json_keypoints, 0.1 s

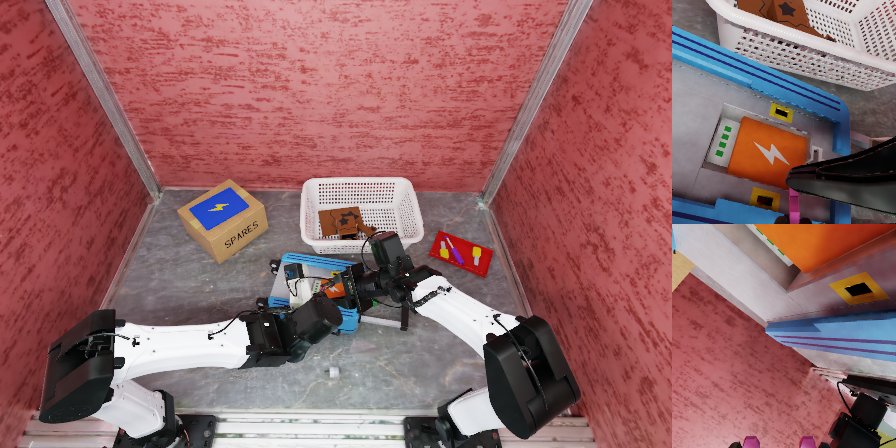R 263 -36 161, 11 83 -54, -79 -26 -56, 29. L 247 -19 170, 82 -24 -52, 0 -91 42, 3. Camera -135 -45 882, 64 -1 -77, 1 -100 1
{"right": {"points": [250.0, -136.3, 226.1, 282.3, -29.8, 175.0, 243.6, -42.5, 147.6]}, "left": {"points": [148.7, 10.9, 232.7, 246.7, -28.7, 174.7, 246.7, -8.3, 165.2]}}

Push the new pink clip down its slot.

{"right": {"points": [250.0, -136.3, 226.1, 288.9, -27.6, 179.6, 237.1, -44.7, 142.9]}, "left": {"points": [148.4, 10.3, 233.3, 246.4, -28.6, 175.1, 246.5, -10.5, 166.6]}}
